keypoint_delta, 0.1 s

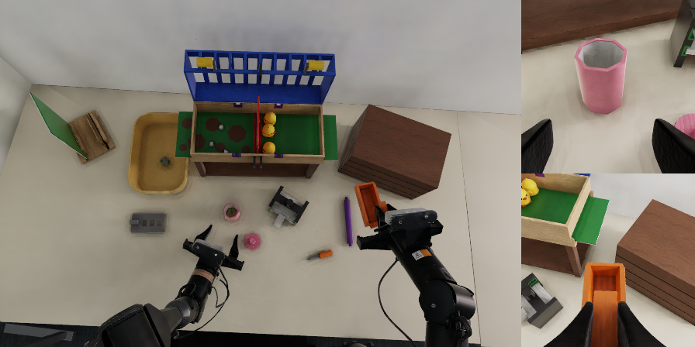R 280 705 123, -15 64 75, 98 0 19, 16. L -70 960 102, 29 51 81, 94 2 -35, 69. Camera 1002, 3 96 28, 100 -3 0

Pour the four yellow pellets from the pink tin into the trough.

R500500500515500503484499497 L502492505507488505498490508
